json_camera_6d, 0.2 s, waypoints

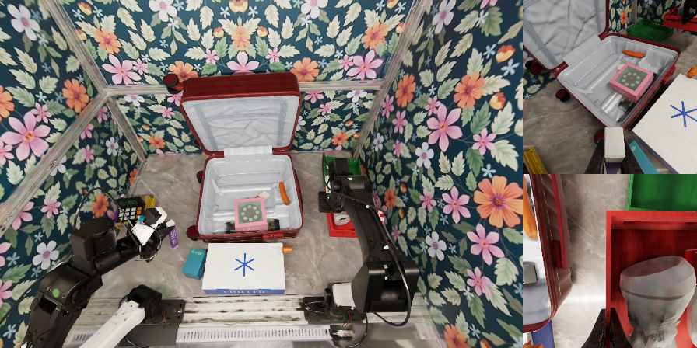R 242 121 819, 4 37 93, 100 3 -5, 4. L -264 151 644, 54 -26 80, 71 65 -27, 14. Camera 897, -2 -64 -77
{"right": {"position": [0.242, 0.121, 0.819], "rotation": [0.049, -0.930, 0.364, 0.998, 0.031, -0.054], "gripper": 0.004}, "left": {"position": [-0.264, 0.151, 0.644], "rotation": [0.447, -0.716, -0.536, 0.714, 0.646, -0.268], "gripper": 0.014}}

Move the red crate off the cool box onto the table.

{"right": {"position": [0.245, 0.145, 0.857], "rotation": [0.072, -0.935, 0.346, 0.996, 0.051, -0.067], "gripper": 0.000}, "left": {"position": [-0.264, 0.151, 0.644], "rotation": [0.447, -0.716, -0.536, 0.715, 0.646, -0.267], "gripper": 0.000}}
